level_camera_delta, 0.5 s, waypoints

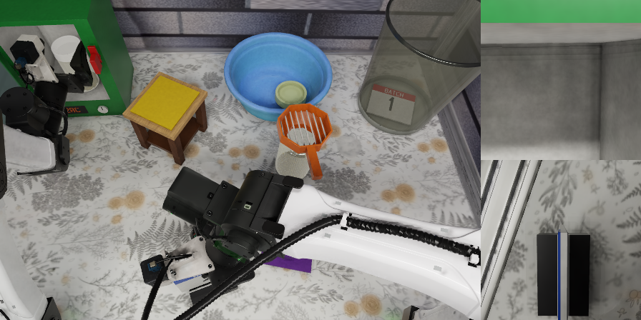R -41 574 118, -30 95 -12, -35 1 94, 4. L -365 508 555, 6 -26 96, 100 1 -6, 83. Camera 709, 1 87 49, 100 -2 0

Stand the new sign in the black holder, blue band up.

R500503500500500499496 L496523520494499499498
